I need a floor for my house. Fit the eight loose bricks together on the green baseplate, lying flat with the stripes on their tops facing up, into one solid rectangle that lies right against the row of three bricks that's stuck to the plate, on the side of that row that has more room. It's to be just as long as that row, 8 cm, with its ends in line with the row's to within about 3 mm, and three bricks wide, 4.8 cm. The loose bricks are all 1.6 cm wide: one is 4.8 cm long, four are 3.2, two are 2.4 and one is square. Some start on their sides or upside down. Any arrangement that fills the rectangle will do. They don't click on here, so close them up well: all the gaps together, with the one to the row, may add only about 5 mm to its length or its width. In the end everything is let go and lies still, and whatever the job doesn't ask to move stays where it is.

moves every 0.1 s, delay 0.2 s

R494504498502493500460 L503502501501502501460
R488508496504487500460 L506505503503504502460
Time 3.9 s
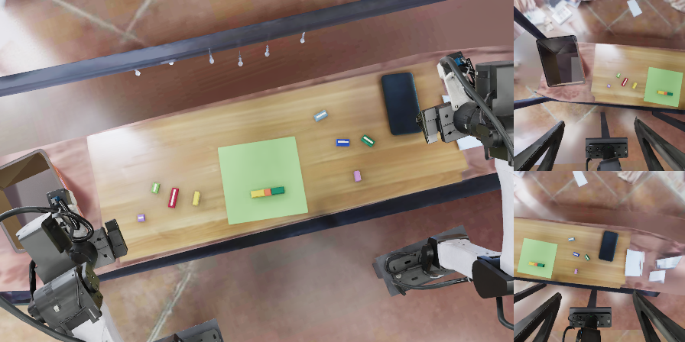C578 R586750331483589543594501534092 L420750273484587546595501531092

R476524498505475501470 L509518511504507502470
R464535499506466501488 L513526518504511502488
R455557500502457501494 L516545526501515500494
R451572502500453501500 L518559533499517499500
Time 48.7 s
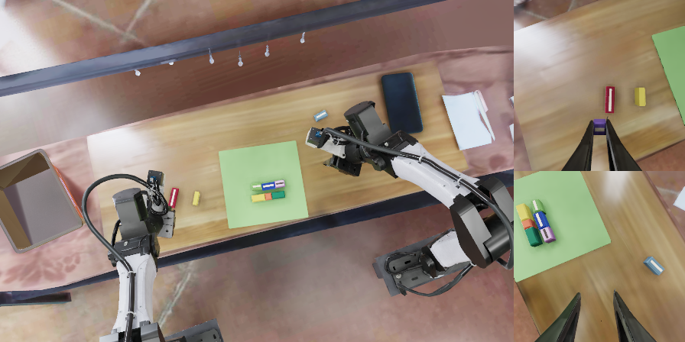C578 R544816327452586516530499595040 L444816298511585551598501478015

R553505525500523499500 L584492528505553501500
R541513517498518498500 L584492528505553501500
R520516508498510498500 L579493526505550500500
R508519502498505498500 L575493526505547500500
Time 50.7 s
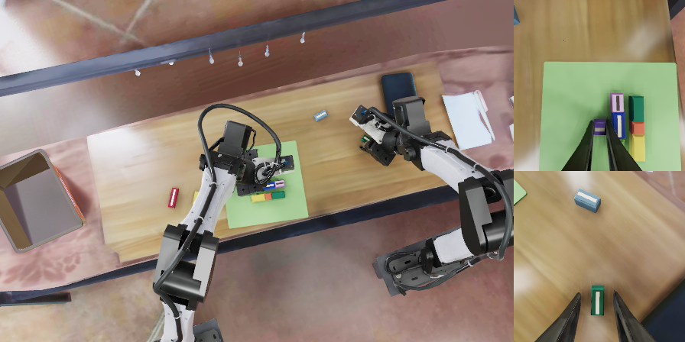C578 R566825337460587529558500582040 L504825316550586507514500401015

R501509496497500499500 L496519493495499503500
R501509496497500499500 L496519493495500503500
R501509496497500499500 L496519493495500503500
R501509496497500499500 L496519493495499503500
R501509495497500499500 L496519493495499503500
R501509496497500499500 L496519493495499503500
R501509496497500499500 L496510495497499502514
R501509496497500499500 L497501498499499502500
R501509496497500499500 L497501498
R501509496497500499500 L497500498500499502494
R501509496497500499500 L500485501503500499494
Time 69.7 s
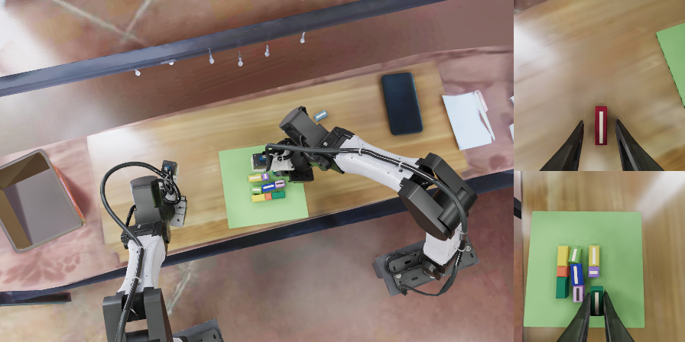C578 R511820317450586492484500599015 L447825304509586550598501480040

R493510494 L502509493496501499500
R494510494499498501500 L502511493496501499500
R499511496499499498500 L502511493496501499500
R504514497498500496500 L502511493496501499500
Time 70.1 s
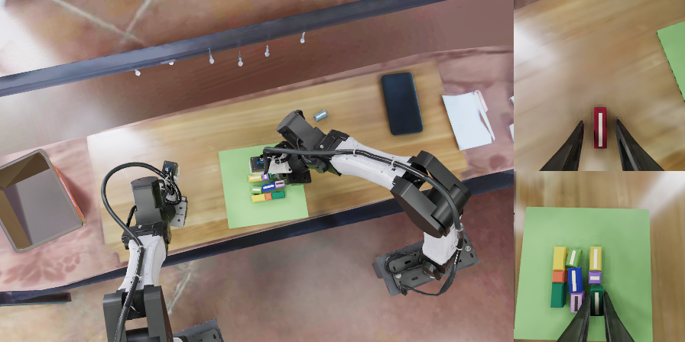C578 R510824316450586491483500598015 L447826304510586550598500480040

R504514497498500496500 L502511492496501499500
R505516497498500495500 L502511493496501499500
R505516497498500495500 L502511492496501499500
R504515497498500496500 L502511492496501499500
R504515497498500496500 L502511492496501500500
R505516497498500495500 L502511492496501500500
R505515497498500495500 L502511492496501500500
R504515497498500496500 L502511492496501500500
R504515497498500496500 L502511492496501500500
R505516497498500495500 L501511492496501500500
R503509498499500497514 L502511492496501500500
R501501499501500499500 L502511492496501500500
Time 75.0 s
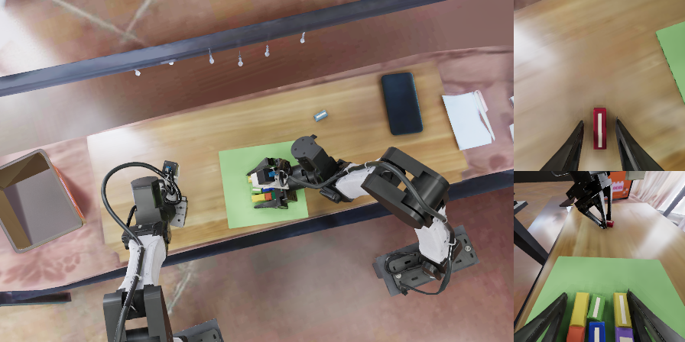C578 R496825305412544482480501598071 L447826304510586550598500480040

R502505507502504497482 L501511492496500500500
R502505508503505497492 L501505494497500500469
R502505508502505497494 L501499496499500500469
R502505508502505497522 L501499496499500500486
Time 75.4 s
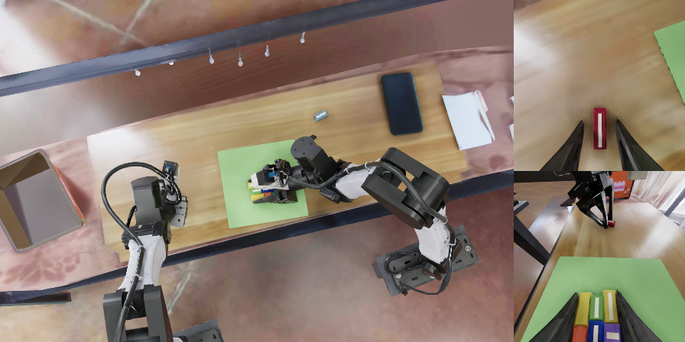C578 R496824305413545481479501598047 L447826304510586550598500480032

R502504508502505497522 L501498496500500500495
R502504507502504497513 L501487501504501500495
R502504506502504497500 L501477505508501500495
R499491505503502501500 L501468507510501501504
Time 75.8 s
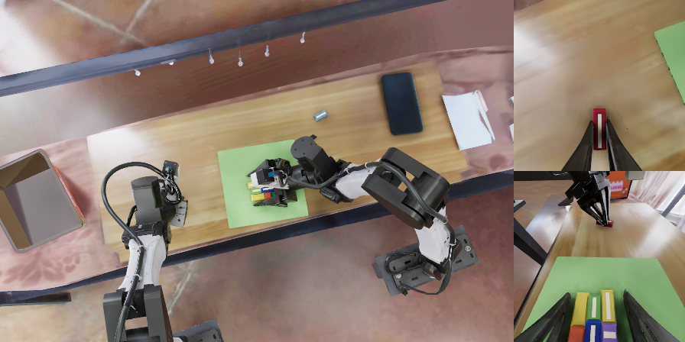C578 R495824306412545483481500598067 L447826304510586550598500480015

R496477505504500505500 L500461510513501501500
R495469506506501506500 L510465513508509501500
R494462507507501508500 L520472514502517501500
R502460520511498505486 L540477516500530501500
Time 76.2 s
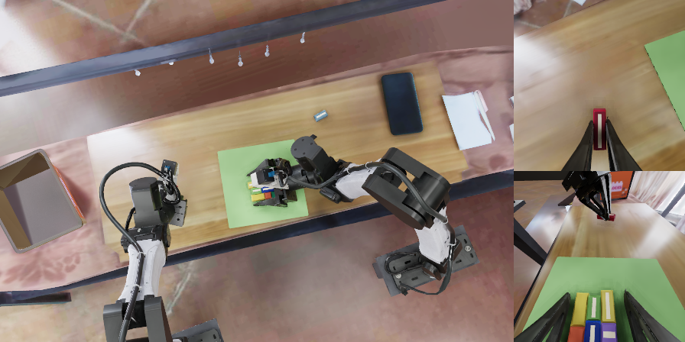C578 R495823306412544483481499598068 L447820305510583555598502479015

R510462532513495501486 L553479521502539501500
R523464548517491496479 L567485521504548501500
R531461561522487495486 L574486524507554501500
R545477571524484488494 L577486526508556500500
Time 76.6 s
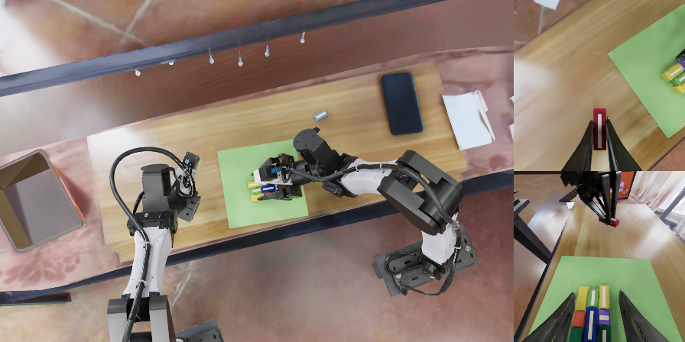C578 R500819309416550481478499598051 L460817308525585546587500451015

R553495580525482482500 L578485526509556500500
R557500585524480481500 L571486525508550499500
R562506584522480478500 L565487524508544498500
R558502576520482481500 L547490520507532498500
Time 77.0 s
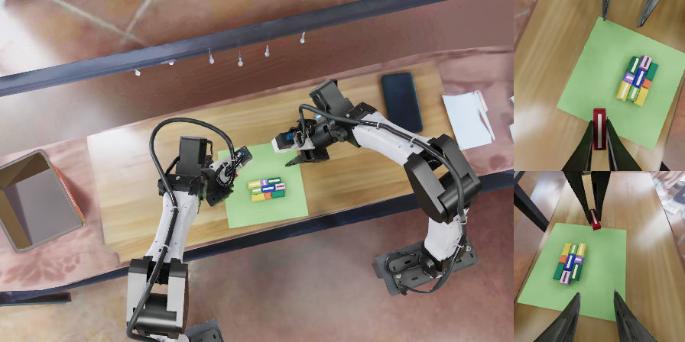C578 R517816328433570475467501594041 L485817315545586524548500412015

R552499571519485484500 L534493516505523498500
R539501554515489488500 L517501506502512498500
R528505541510493491500 L507510500500505498500
R514514519505496494500 L503512498
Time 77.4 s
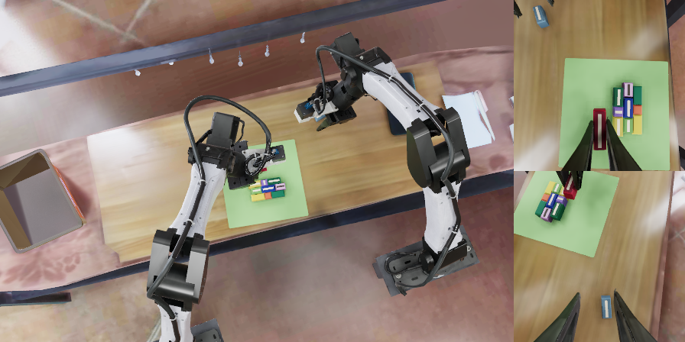C578 R535816349452584475454500589041 L500818320550586509517500401015

R504521504501497496500 L502513497
R498520498499498499500 L502513497
R495521494498498501500 L502511497
R496520495 L500511496498501500500
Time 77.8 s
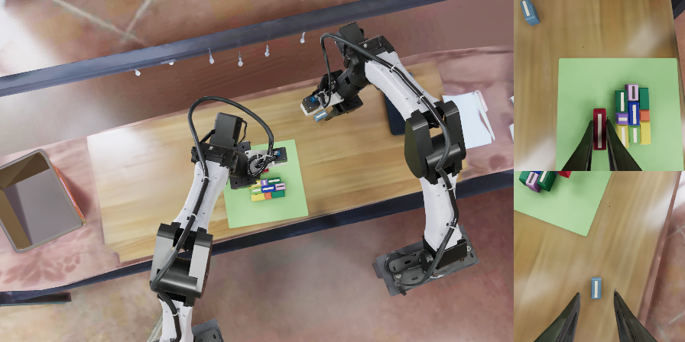C578 R539819354458587476449499586041 L500823320551586508515501401015

R495516495497499502500 L497512495497500502500
R498516496497499500500 L497513495497500502500
R501517497498500498500 L497517494496500502500
R502517496498500498500 L497517494496500502500
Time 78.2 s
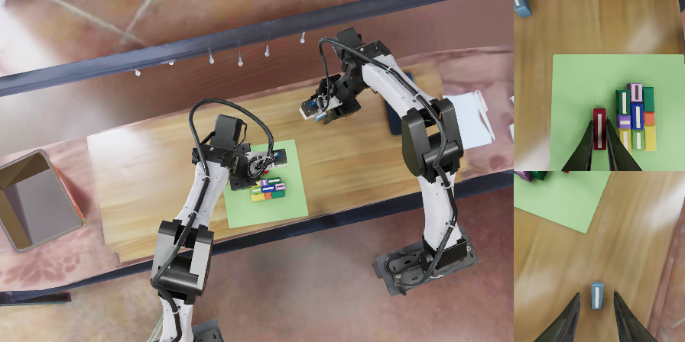C578 R539824353458587475449500586041 L500825320551586508515500401015

R502516496497500497500 L497516494496500502500
R502516495497500497500 L497516494496500502500
R502516496497500497500 L497516494496500502500
R502516496497500497500 L497516494496500502500
R502515496497500497500 L497516494496500502500
R502515496497500497500 L497516494496500502500
R502515496497500497500 L497516494496500502500
R502515496497500497500 L497516494496500502500
R502516496497500497500 L497516494496500502500
R501507498499500498468 L498507496498500501514
R500499500501500499468 L498498499501500501500
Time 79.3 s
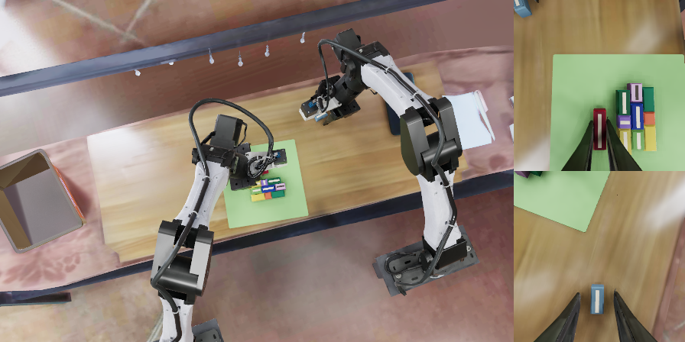C578 R539825353458587475449500586041 L500825320551586508515500401015

R501499500501500499486 L498498499
R501499501502500499495 L497497499501500501496
R497483503505500502495 L500477503506501499500
R494467506507500505495 L503457507511501496500
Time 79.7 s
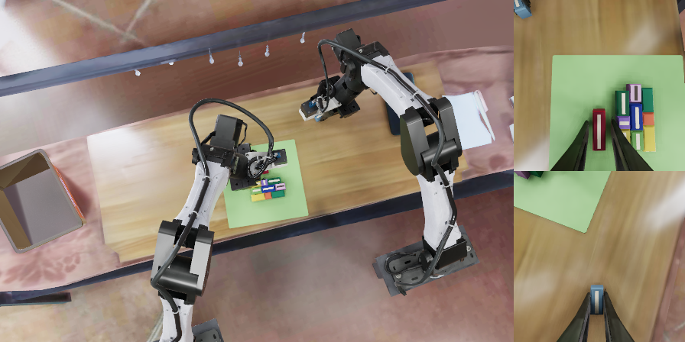C578 R539825353457587474449500586015 L501825320551586507515500401027

R493459507509500506504 L504441509514501495500
R492453509511500506500 L504428511518501495500
R488460498505506504500 L483441505509490499508
R484469487497513502500 L461459497498480503508
